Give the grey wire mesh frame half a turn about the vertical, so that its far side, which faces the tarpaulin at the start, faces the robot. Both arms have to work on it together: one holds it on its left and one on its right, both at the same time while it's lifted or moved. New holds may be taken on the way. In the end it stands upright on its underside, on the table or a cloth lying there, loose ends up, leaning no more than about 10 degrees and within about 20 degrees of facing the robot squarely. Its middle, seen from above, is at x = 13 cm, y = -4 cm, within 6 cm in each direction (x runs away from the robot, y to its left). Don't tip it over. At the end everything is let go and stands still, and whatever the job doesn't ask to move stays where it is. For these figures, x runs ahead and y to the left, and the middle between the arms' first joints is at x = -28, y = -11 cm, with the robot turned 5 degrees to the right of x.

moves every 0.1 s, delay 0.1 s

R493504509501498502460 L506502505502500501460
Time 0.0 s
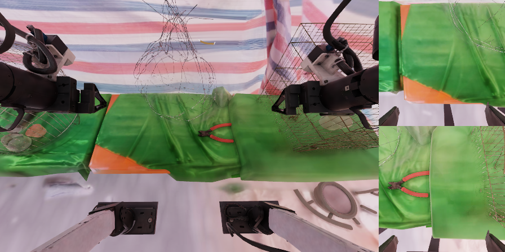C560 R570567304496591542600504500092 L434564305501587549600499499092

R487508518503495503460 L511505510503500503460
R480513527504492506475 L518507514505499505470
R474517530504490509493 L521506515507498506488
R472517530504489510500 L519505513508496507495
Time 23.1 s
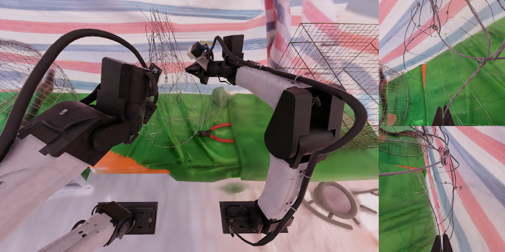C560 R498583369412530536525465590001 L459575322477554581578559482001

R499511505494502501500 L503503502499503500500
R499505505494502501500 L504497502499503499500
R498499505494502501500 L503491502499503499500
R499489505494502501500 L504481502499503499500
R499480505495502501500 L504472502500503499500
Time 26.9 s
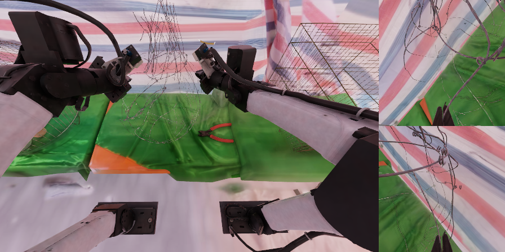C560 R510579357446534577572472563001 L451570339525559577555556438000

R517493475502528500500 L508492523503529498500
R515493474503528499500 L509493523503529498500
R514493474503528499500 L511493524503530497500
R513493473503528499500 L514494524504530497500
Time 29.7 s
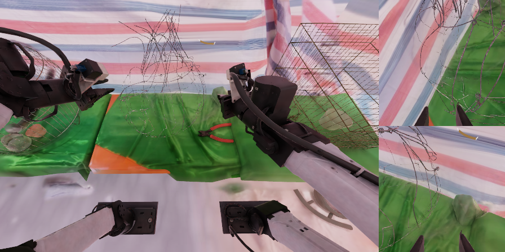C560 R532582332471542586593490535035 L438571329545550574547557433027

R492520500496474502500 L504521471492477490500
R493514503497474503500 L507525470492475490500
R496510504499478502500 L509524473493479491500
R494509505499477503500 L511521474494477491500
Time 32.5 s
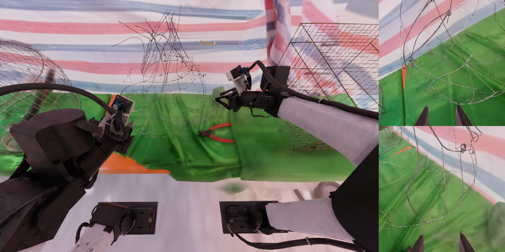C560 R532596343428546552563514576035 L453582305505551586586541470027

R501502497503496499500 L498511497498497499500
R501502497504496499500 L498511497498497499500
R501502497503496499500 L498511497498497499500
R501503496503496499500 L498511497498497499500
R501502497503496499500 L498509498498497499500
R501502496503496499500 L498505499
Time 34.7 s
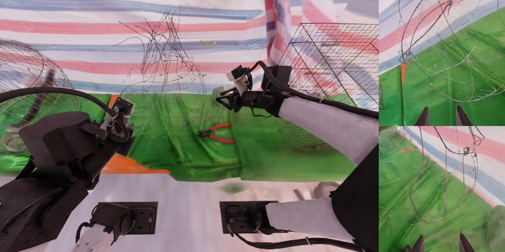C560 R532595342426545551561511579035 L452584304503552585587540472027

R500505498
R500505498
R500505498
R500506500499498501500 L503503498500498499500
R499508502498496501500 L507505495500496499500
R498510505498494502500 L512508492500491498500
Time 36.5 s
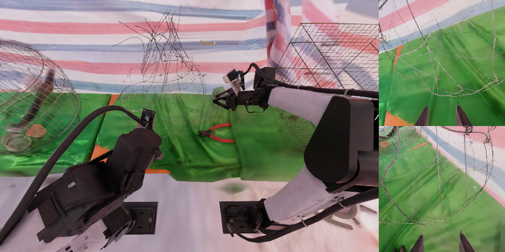C560 R530604348417542535547520586035 L464593301488554583593536490027

R489497503 L496500505
R492496503 L497499503
R493496503 L497499502
R493496503 L497499502
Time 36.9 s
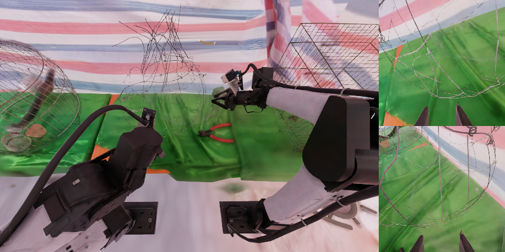C560 R529604348416542535546520587035 L463594302487554583593536491027

R493496503 L497499502
R493496503 L497498503
R493496503 L497498503
R495497502 L499499502
R497498502
R497498502
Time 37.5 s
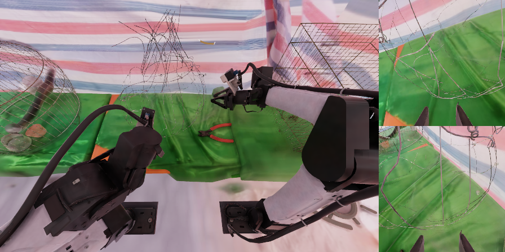C560 R528604348416542535545520587035 L463594302486554583593536493027

R497498502
R497498502
R497498502
R497499502
R498499502
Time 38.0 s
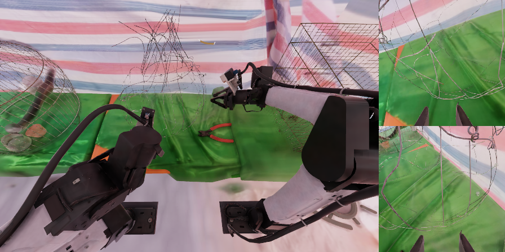C560 R528603349416542534545519587035 L463594302486553583593536493027

hold
hold
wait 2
R494503504501500500500 L497504505
R488504507502499500500 L495508510499500501500
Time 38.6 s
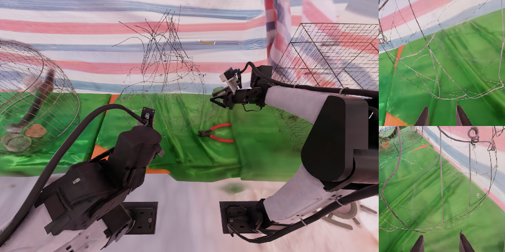C560 R527603349416541535545519587035 L463594303486553584593536493027

R481508508 L493514516
R478511509 L495517520497502502500
R481511508 L497517517497503502500
R485510507497501500500 L500515513497504502500
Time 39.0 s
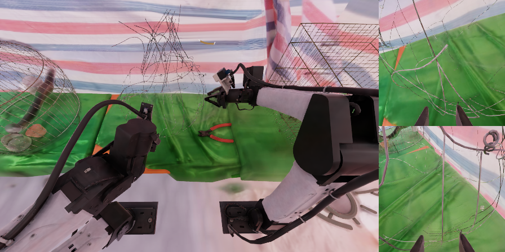C560 R520606353415540534543516589035 L460598310484553583593536495027

R492506505 L501511507497504502500
R496503504 L502505504499503501500
R498501502500502500466 L502503502499502500473
R498501502500501500466 L502503502499501500473
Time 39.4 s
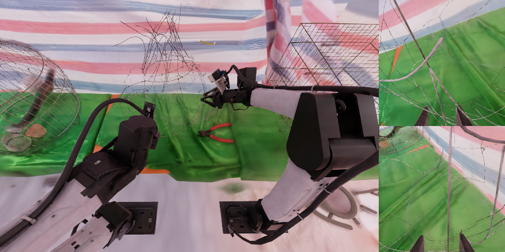C560 R517607354415541534544518588023 L460601312485554583592537493018

R499503500499501500489 L501502502499501500492
R498503497 L501502501
R498502497 L501502500
R498502497
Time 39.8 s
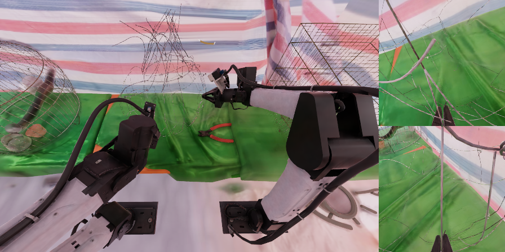C560 R518607355416541536545516588001 L460601312485554583592537492001

R498496497 L501495500
R498489497 L501489500
R498480497 L501479500
R498471497 L502470501
R499473498 L503474501
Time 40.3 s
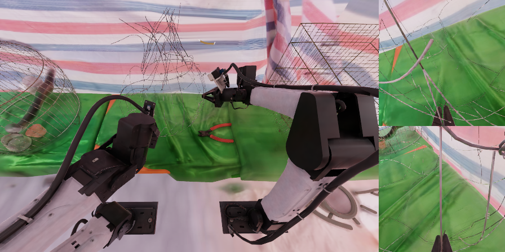C560 R517606354416543533545520587001 L459599312484557581592538491001

R500475499 L503478503503501499500
R501477499504500501500 L503482503504501499500
R501477499504500501500 L503482503504501499500
R501477499504500501500 L503482503504501499500
R501477499504500501500 L503482503504501499500
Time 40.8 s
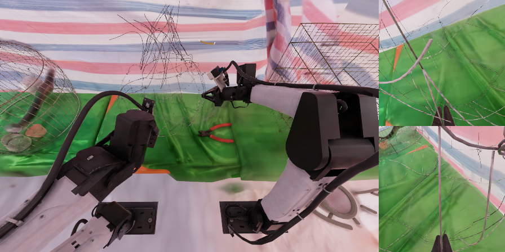C560 R517606355416543533545521587001 L459598312484557580592538491001

R501478499504500501500 L503483503504501499500
R501478499504500501500 L503483503504501499500
R501478498504500501500 L503483503504501499500
R501478498504500501500 L503484503504501499500
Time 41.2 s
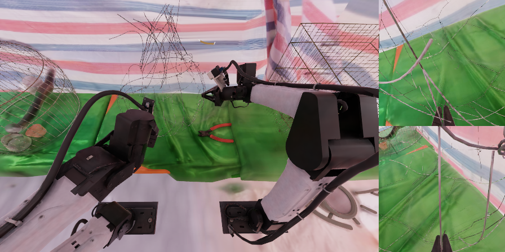C560 R517605355416543533545521587001 L459597312484557580592538491001

R501479498504500501500 L502484503504501499500
R501479498504500501500 L502484503504501499500
R501479498504500501500 L503484503504501499500
R501479498504500501500 L503484503504501499500
R501479498504500501500 L503484503504501499500
R501480498503500501500 L502484503504501499500
R500482498503500501500 L502486502503501499500
R499488498 L502489502
R499493498 L502493501
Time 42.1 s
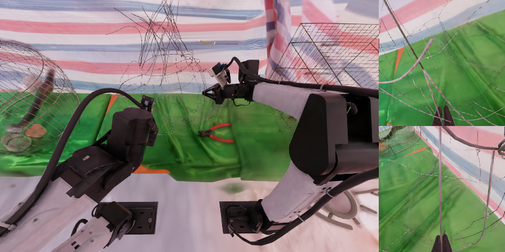C560 R517602355417543535546518587000 L460595312485556582592537491001

R499494498 L502494501
R499494498 L502494501
R499494498 L502494501
R498494498 L501494501
R499494498 L501494501
R498494498 L501494501
R498494498 L502494501
R499494498 L502495501
R498495498 L501495501
R499495498 L501495501
R499495498 L501495501
R498495498 L501495501
R498495498 L501495501
R499495498 L501495501
R498495498 L502495501
R498494491501502502500 L496495502501504500500
R498494485501505502500 L491494503501507499500
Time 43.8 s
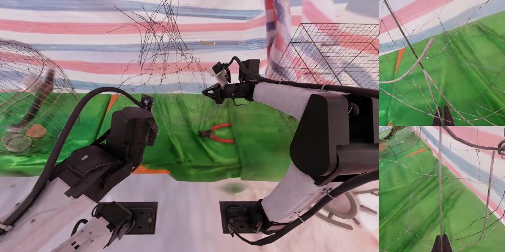C560 R517601355417542536547518587000 L459594312485556582592537491001

R498495475499510501500 L484495504501513499500
R497499469498514500500 L481499504500516499500
R496503466497516500500 L480504504499519500500
R496508466497517499500 L483508504497520500500
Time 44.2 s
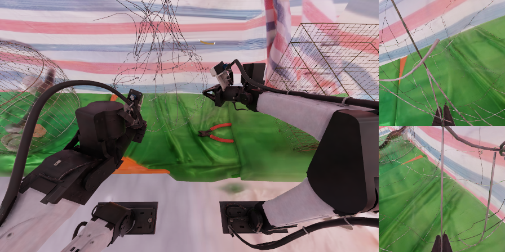C560 R516596348421540547556517581001 L453589315494553585591538482001

R495512467496518499500 L486512506497522499500
R495512469497519498500 L488513507497524499500
R495511468498521498500 L488510510498526499500
R495511467498523498500 L489508513498528499500
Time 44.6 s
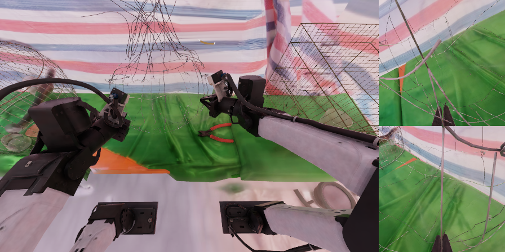C560 R513596337430540559570518570001 L444590317509554584587537467001

R493509468499524499500 L491504516500529500500
R492507470500525498500 L493502516501529499500
R491506473501524498500 L495503514501528499500
R492504475502524498500 L497501514502528499500
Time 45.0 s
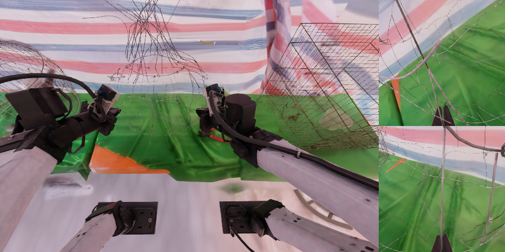C560 R507597323447543573585520550001 L435591323530557577576534445001

R494504477502524497500 L499501515502527499500
R495505478502525496500 L501502516503527499500
R494509478503525496500 L503506517504527499500
R494512481503525495500 L505509516504526498500
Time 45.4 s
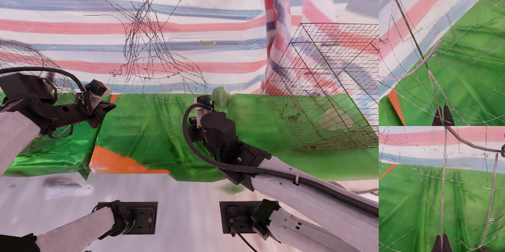C560 R501597315461543581592521534000 L431592328544558569565533431001

R499511489503520495500 L507508511505521498500
R500514495503517495500 L508510508505518498500
R501513498503515495500 L508508507505515498500
R500514499503514495500 L507508507505514498500
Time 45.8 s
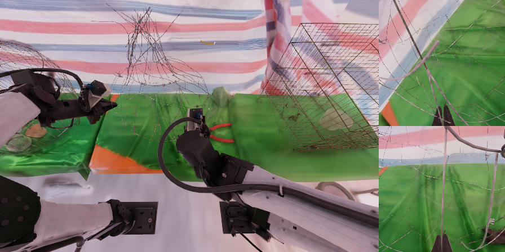C560 R497600309473543586596520520000 L429596332555559560552532421001

R502513500503513495500 L508508505505512497500
R504512502503511495500 L509507503505510497500
R506513504502508495500 L509508501504508496500
R506515504502507495500 L509510500503507496500
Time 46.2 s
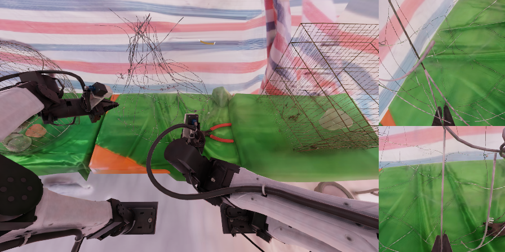C560 R495603307479542588597520513001 L429598334559558557546534418001

R505514504502506495500 L508510499502506497500
R505514503501505496500 L508510499502505497500
R505513503501504496500 L508510499501504497500
R505511502501504496534 L508508498501504496527
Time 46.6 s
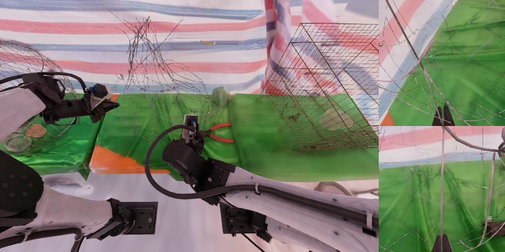C560 R496604308482542589598518511000 L429599334560557557545535418001

R506510500501503496534 L508506497501504496527
R506510500500503495520 L508507496500503496516
R507510500500503495500 L508507496498502495500
R507510500500503495500 L507507496498502494500
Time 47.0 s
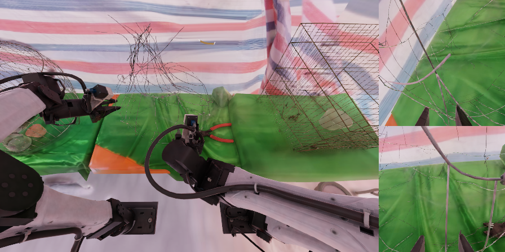C560 R495604308482541589597520511034 L429599335560556557542538418026

R507510500500503495500 L507507496498502494500
R507510500500503495500 L507507496497501494500
R507510500500503495500 L507507497497501494500
R507510500500503494500 L507507497497501494500
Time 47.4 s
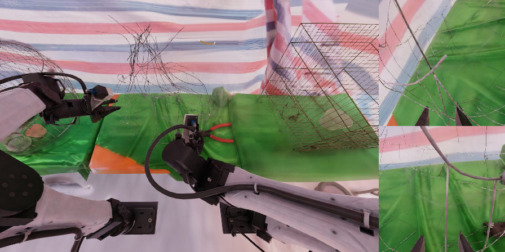C560 R495604308482541589597520511034 L429599335560556557541539418026

R507510500500503494500 L507507497497501494500
R506510500501503495500 L507507497497501494500
R506509500501503495500 L507507497497501494500
R506509500501503495500 L507508497497500494500
R507510501501503495500 L506507497497500494500
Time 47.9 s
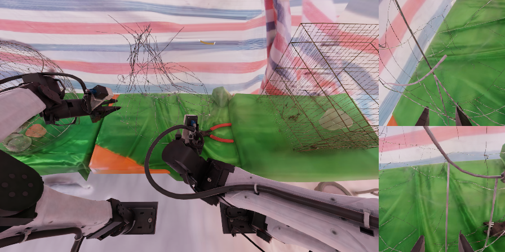C560 R495604308482541589597520511034 L430599335561556557541539418026

R507510501500503495500 L506507496497500495500
R507510501500503494500 L505508497497500495500
R507510501500503494500 L505508496496500495500
R508507493500503494500 L500504491496500495500
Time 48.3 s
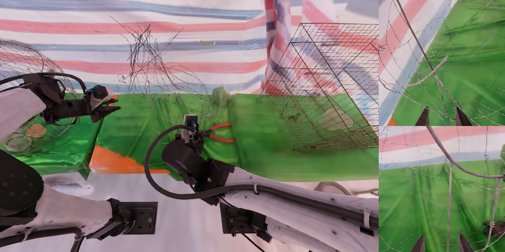C560 R495604308482541589597520511034 L430598335561555557541539418026

R509503485501503495500 L494499487497500496500
R511494475502504496500 L484489483
R515489471502505497500 L475481484
R515491479503506498500 L477482490504501501500
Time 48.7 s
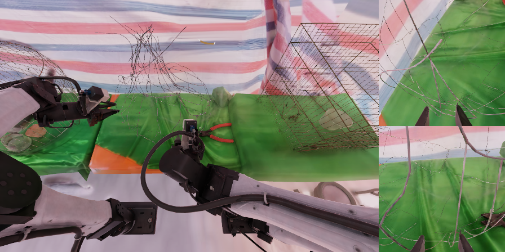C560 R496603301481544588598516513034 L428597329564556553543531415026

R515486481504506500500 L477481492505502502500
R517484478504506499500 L474480490504502501500
R517482479504506499500 L472480493505501502500
R515480485505507501500 L474483497506501503500
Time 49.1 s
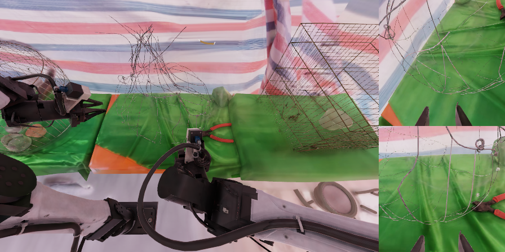C560 R500598290481545587598515514034 L419589324564555554544532416026

R512487495505507501500 L485491499504502502500
R508494501505506500500 L492497501503501501500
R507499503504505498500 L496500501
R506501503504504496500 L497500501
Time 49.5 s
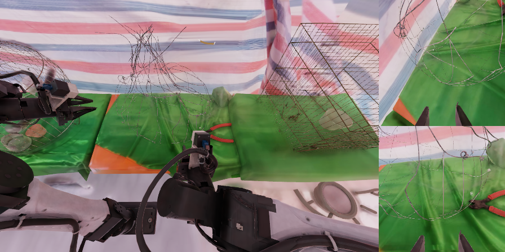C560 R501594288482543588598519511034 L416587324563555554541535416026

R505502503504504496500 L497500501
R505502503504503496500 L497500501
R505502503503503495500 L497500501
R505502503503503495500 L497500501
R505502503503503495500 L497500501
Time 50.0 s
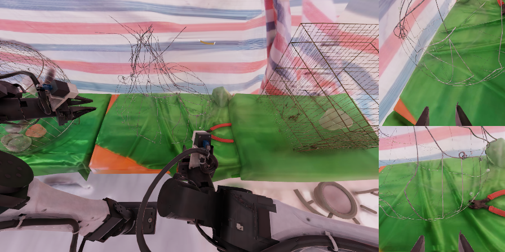C560 R501594288482543588598519510034 L416587324563555554541535416026

R505502503503503495500
R505502503503503495500
R504502503503503495500
R504502503503503495500
R504502503503503496500
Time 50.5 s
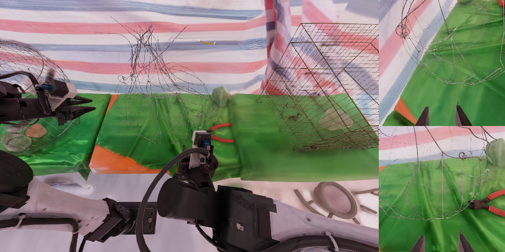C560 R501594288482543588598519510034 L415587324564554555542535416026

R505503503503503495500
R505503503503503495500
R505503503503503495500
R505503503503503495500
R505503503503503495500
R504504502503503495500
R503505502502502496500
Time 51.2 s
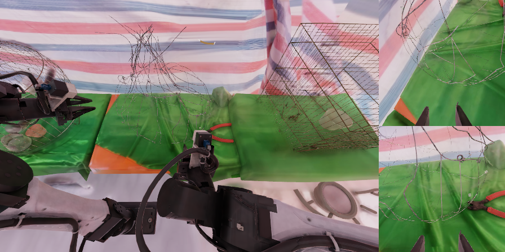C560 R502593288484542589598518509034 L415587324564554555542535416026

R502504501501501497500
R501503500
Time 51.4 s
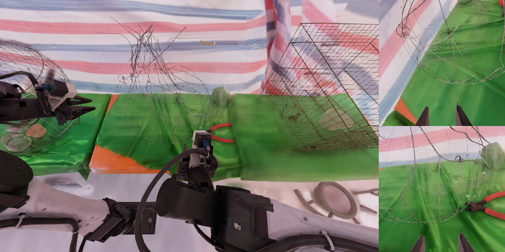C560 R502594288485542590598517509034 L415587324564554555542535416026

done
